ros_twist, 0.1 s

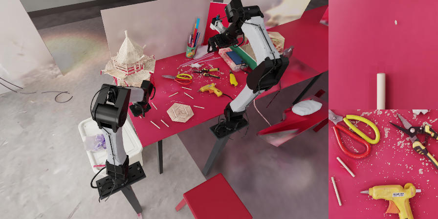R 281 -354 317, 50 1 -87, 1 -100 -1, 95. L 301 100 27, 39 6 -92, 12 -99 -2, 29. Camera -323 254 836, 56 -28 -78, -46 -89 0

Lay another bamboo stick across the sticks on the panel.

right_twist: {linear: {x: 0.000, y: 0.000, z: 0.000}, angular: {x: 0.00, y: 0.00, z: 0.00}}
right_gripper: {position: 0.095}
left_twist: {linear: {x: -0.002, y: -0.004, z: -0.014}, angular: {x: 0.03, y: 0.01, z: 0.01}}
left_gripper: {position: 0.030}
